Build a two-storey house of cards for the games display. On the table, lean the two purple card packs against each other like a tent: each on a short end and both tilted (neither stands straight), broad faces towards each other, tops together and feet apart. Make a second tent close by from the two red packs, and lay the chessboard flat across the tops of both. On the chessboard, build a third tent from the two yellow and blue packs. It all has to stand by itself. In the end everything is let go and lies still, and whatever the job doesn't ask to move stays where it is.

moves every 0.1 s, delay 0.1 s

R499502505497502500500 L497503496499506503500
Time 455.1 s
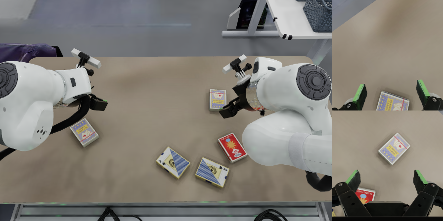C558 R553668367479587546577485562088e600557248 L442666370519585549586509450088e395558245

R498504510494505499500 L494507492499512506500
R495506516491507498500 L491509489498515508500
R494506517490507498500 L491509489498516509500
R494506516489507498500 L492509490498517509500
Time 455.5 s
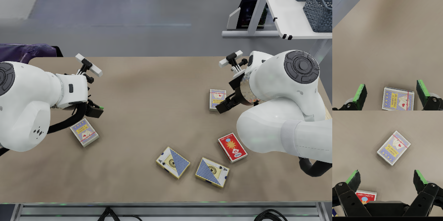C558 R551670370484591538581490558088e598557253 L440669366519588544575516436088e393558245

R495504517489508498500 L492509491498517509500
R496504517489508498500 L492508491498517509500
R498503517490508498500 L492505491498517509500
R500503515489508498500 L492503491498517508500
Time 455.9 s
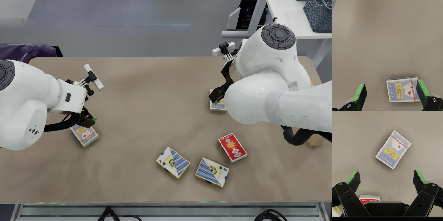C558 R549672376489596525587497549088e594559264 L436673363517591537553523418088e391559245

R500503514489508498500 L492503490498517509500
R500504514489508498500 L493504491498517509500
R500505513490508499500 L494506493498517509500
R499506511489507499500 L494506495498517509500
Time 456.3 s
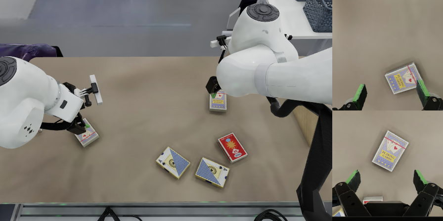C558 R549674381494599511592501538088e591562275 L434675359513594530527526407088e389559244

R499505510489507499500 L494507496498516509500
R499505510489508498500 L495507497498516509500
R500505510489508498500 L496507497498517509500
R499505508489508499500 L496506497498517510500
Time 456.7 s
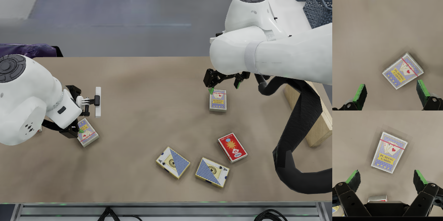C558 R549677385497600495596504527088e589566286 L432678357508597525500525403088e389559246

R499504508489508499500 L496505497498517510500
R499503507489508499500 L496505498498517509500
R499503506489508499500 L497505498498517509500
R499503506489508499500 L497505499498516509500
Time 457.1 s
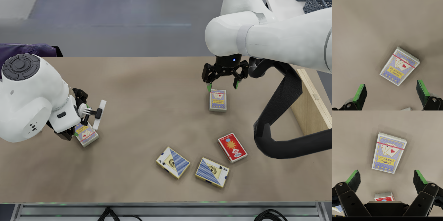C558 R549679387498598480599506515088e587573296 L430680355500598521472520406088e390559248

R500503505489507498500 L498504499498516510500
R499502505489507498500 L498503499498517510500
R499501505489508499500 L498502500498517510500
R499500504489508499500 L498502500498517509500
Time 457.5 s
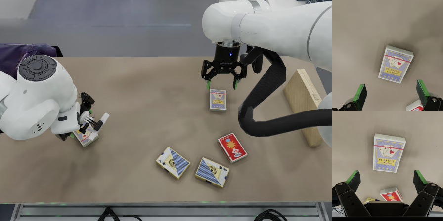C558 R549681389497594465600504503088e585582306 L430682354491598519447512416088e392559250

R499500503490508499500 L499502500498516509500
R499500503491507499500 L499501500498515509500
R499500502492506499500 L499500501499515509500
R500499502495503499500 L499500501499509505500
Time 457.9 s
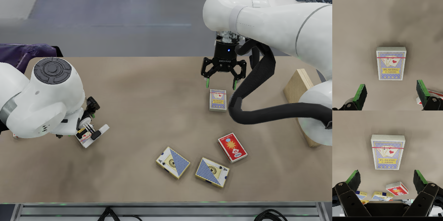C558 R548682389494587451600502491088e584591313 L429682354482596520425500434088e393559252

R499498502
R500498501
hold
hold
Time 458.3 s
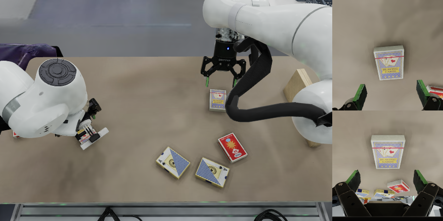C558 R548682390494587450600501490088e584594315 L429683354482596520424499435088e394559252

hold
hold
R501507499 L500508500
R501515499 L500516500
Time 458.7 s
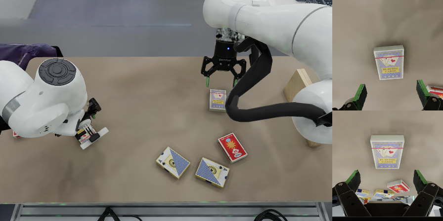C558 R548682390494587450599501490088e584594315 L429683354482596519424499435088e394559253

R501520500 L500520500
R501519501 L500518500
R500509501 L499508500
R500508500 L500507501
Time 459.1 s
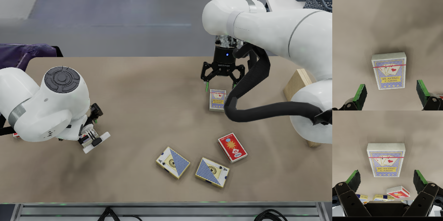C558 R549688389494586450599501490088e584595316 L429690354482596519424498435088e397559257

R500509501 L500508501
R500510501 L500509500
R500509501 L500508500
R500506501 L499505500
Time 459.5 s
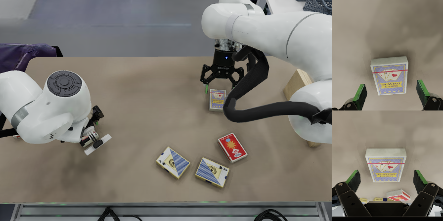C558 R549691389494586450599501490088e584596317 L429693354482596519424498435088e398559259

R500507500 L500506500
R500508501 L500507500
R500507501 L500506500
R500506501 L500505500
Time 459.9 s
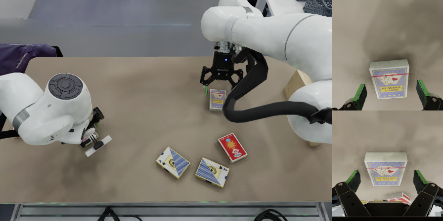C558 R549694389494586450599501490088e584597317 L429695354482596519424498435088e399560260

R499505501 L500504500
R499503501 L500502500
hold
hold
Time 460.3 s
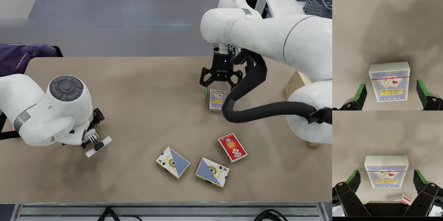C558 R549695389494586450599501490088e584597317 L429696354482596519424498435088e400560261

hold
hold
hold
hold
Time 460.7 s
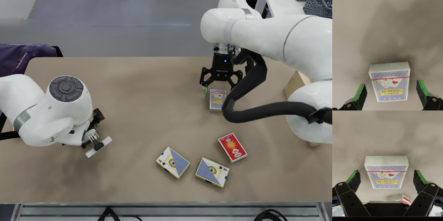C558 R549695390494587450599501490088e584597317 L429696354482596519424499435088e400560261

hold
R500500500500500500460 L500500500500500500460
R500500500500500500460 L500500500500500500460
R500500500500500500460 L500500500500500500460
R500500500500500500460 L500500500500500500460
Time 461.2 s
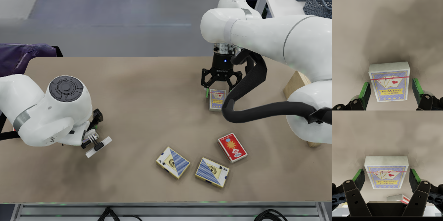C558 R549695390494587450599501490071e584597317 L429696354482596519424499435071e399560261

R500500500500500500460 L500500500500500500460
R500500500500500500460 L500500500500500500460
R499490500502498502460 L501491500500499498460
R499481500503495504460 L502482501499498497460
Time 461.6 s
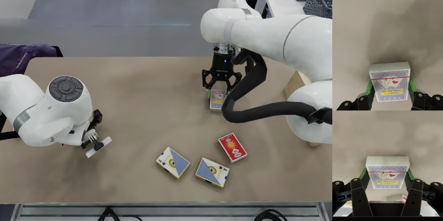C558 R548695390494587451600502491061e583595316 L429696354482596520424499435061e399560260

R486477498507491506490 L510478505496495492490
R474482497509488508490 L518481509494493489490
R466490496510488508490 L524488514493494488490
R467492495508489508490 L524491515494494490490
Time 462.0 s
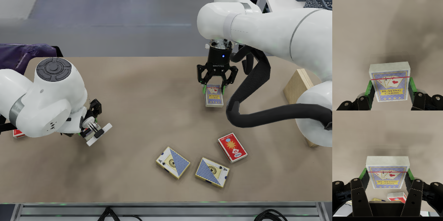C558 R541687390492591459599511506061e583590312 L434688357492599514430505429061e397559258

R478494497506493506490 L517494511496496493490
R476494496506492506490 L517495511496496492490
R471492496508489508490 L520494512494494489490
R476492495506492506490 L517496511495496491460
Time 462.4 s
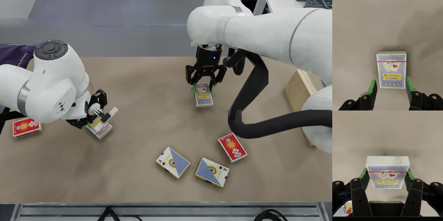C558 R530685389488594467596519522061e582585308 L441685361504600508437509423051e400560262

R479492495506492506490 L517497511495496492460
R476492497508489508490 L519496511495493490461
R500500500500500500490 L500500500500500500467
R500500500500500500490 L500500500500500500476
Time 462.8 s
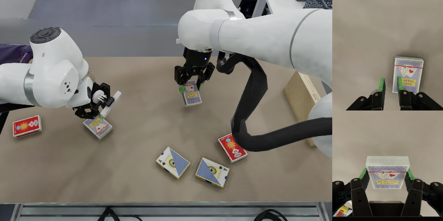C558 R521682388484595474591524535061e581582305 L446684366515599503444511418020e403561266

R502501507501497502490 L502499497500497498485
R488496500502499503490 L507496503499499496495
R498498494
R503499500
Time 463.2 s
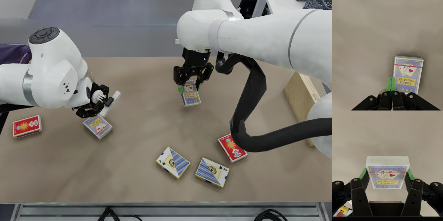C558 R520682389484595474590525536061e581582305 L446684366516599504445512417000e402561266

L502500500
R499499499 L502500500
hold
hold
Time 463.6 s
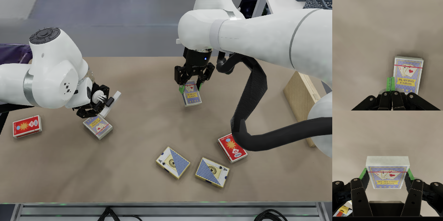C558 R521682389484595474590525536061e581582304 L446684366516599504445512417000e402561266

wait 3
R499491499502497501490 L499499499501501502540
R497482499504495503490 L497499498502501504540
R487484496507492506490 L496498496503501506540
R477494494509489508490 L495497495503501507540
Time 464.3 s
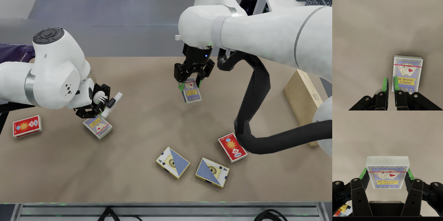C558 R520677389482596477587527542061e582580302 L446684365512599505443511418017e402561265

R470504493510487509490 L495496495504502508540
R471502493510487509490 L495496495504502508540
R474499494510487509490 L495496494504501508540
R475499494510487509490 L494497495504501508540
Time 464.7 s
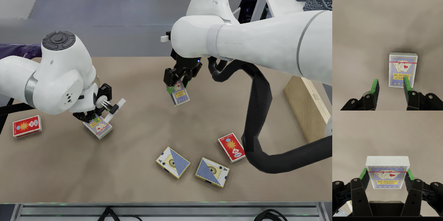C558 R508677386473595486573530561061e582576298 L444682364501600509440508420051e401560263

R476499495510487509490 L495497496504502508533
R477499496510487509490 L495498496504502508524
R479499496510487509490 L495499496504502508515
R480500496509487509490 L495500497504502508507
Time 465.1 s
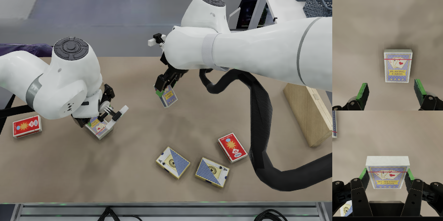C558 R498676384463593493555528578061e582574295 L443681362490598515437505422085e401560261

R483501497509487509490 L496501497504501508500
R485502498510488509490 L496500497504501508500
R492502499506493506490 L498500498503501505500
R493503498506493506490 L498500499503501505500
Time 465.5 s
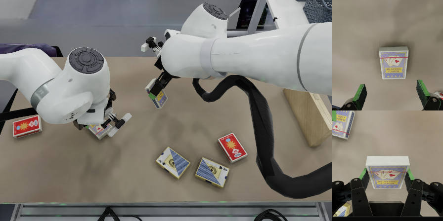C558 R491676383453588497537523590061e583573295 L442682361480596520436502424088e401560261

R491502499507490507490 L497501499503501506500
R492504499506493506490 L498501498502501505500
R494506500506493505490 L499501499502501504500
R494503500507491506490 L497500500502501504500
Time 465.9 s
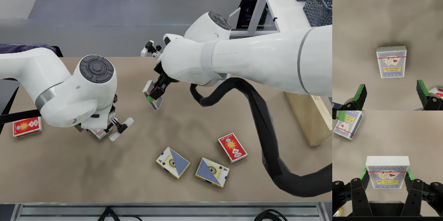C558 R488677382446584498523517596061e585574296 L441682361473593523434500425088e402560261

R494503499506491507490 L498500499503501505500
R496505500507490507490 L499501498502501504500
R495504500509488508490 L499500499502501504500
R496504500509489509490 L499500499501501503500
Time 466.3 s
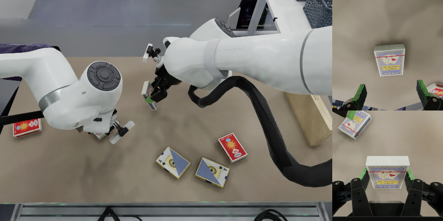C558 R485678382438578497506508599061e588575299 L440682360468591527433498426088e403560261

R498503500508490508490
R499501500504495504490
hold
hold
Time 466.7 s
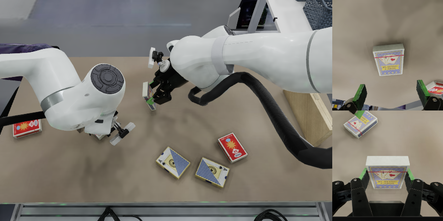C558 R485679382433574497497502600061e591576301 L441682360467590527433498426088e403560261

hold
hold
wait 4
L499509500
L499517499
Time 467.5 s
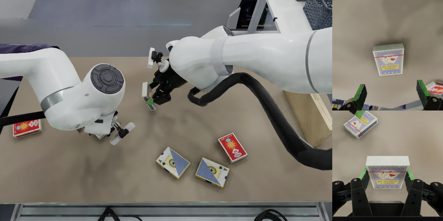C558 R485679382433574497498502600061e591576301 L440682360466590527433497426088e403560261

L500520500
L500517501501500499500
L500507501
L500508500
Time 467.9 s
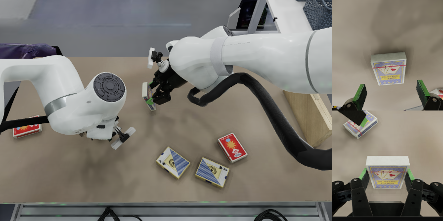C558 R485679382433574497498502600061e591576301 L440690360467590528433498426088e406561265

L501508500
L501508500
L500507500
L500505501
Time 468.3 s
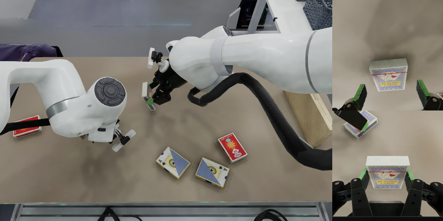C558 R485679382433574497498502600061e591576301 L440692360467590528433498426088e407561266

L500506500501500499500
L501507500
L500506500
L500505501
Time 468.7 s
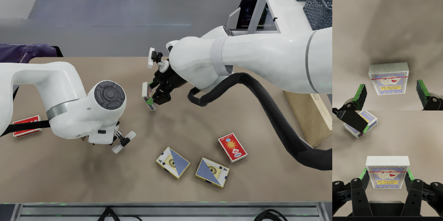C558 R485679382433574497498502600061e591576301 L440694360467590528433499426088e407562267

L501504501
hold
hold
hold
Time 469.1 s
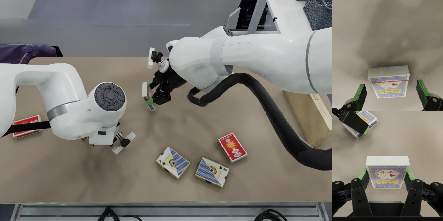C558 R485679382433574497498502600061e591576301 L440696360467590528433499426088e408562268

hold
L500499500500500500460
L500499500500500500460
L500500500500500500460
L500500500500500500460
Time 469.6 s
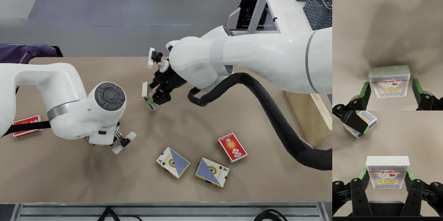C558 R485679382433574497498502600061e591576301 L440696360467590528433499426067e408562268

L500500500500500500460
L500500500500500500460
L500487500499498497460
L500474500497496494460
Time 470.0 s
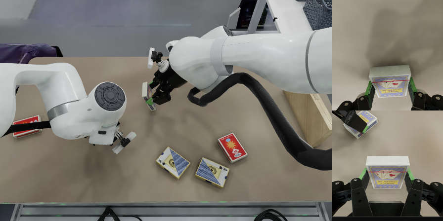C558 R485679382433574497498502600061e591576301 L440695360468590528434500425061e407562267

L501466505495494489490
L502470509494493486490
L508485519493492484490
L512493525493492483490
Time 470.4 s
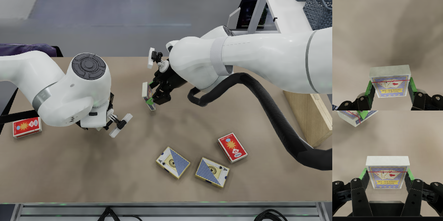C558 R485679382433574497498502600061e591576301 L441684363481596520442505419061e403560263

L519499527493492483490
L521501525493492483490
L523499520493493484490
L522497517494493484490
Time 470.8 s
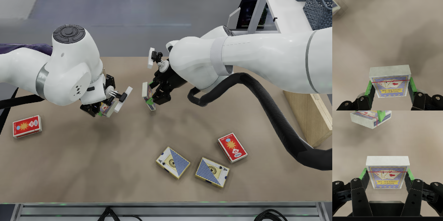C558 R485679382433574497498502600061e591576301 L449683374506599509456510411061e406563271

L522495514494492483490
L522494512493492483490
L521495510493492483490
L521494509494492483490
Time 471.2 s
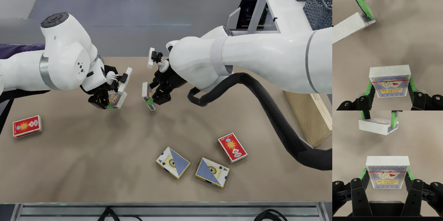C558 R485679382433574497498502600061e591576301 L456682379525597503469511406061e408565276

L519496506494492483490
L518496506494492483490
L511498505497496490490
L510499504497496490490
